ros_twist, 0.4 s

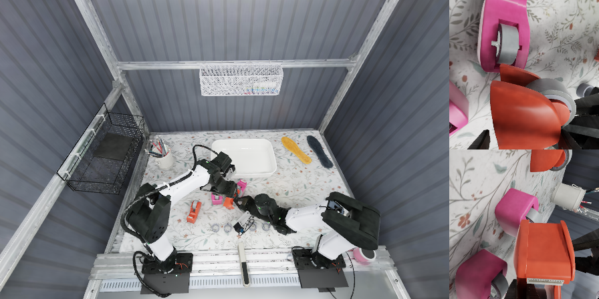R 229 14 85, 56 70 -44, 8 48 87, 9. L 246 42 109, -4 -43 -90, -42 -81 41, 59. Camera -121 66 886, 63 0 -77, -2 -100 -1

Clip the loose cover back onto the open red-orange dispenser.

right_twist: {linear: {x: 0.002, y: -0.007, z: 0.037}, angular: {x: 0.09, y: 0.26, z: -0.20}}
right_gripper: {position: 0.000}
left_twist: {linear: {x: -0.065, y: 0.086, z: 0.046}, angular: {x: 0.03, y: 0.02, z: 0.05}}
left_gripper: {position: 0.060}
